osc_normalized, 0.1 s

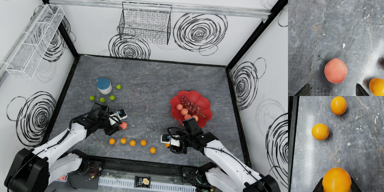R 137 -135 61, -1 57 -82, 100 -1 -1, 28. L 219 156 72, 29 -50 -82, -87 -49 0, 61. Camera -38 4 896, 48 3 -88, 9 -100 2

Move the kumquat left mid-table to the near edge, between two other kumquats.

[0.004, 0.001, 0.000, 0.001, -0.005, -0.007, 0.66, 0.003, 0.002, -0.020, 0.008, 0.006, 0.012, -0.36]
